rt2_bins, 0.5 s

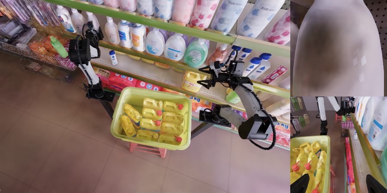R 149 -228 397, 6 97 -22, 100 -7 -3, 93. L 428 560 388, 94 32 11, 32 -95 1, 68. Camera -407 -17 1077, 45 10 -89, 22 -98 0

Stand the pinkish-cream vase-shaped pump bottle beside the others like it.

0 128 128 128 128 128 128 1 128 128 125 128 127 128 180
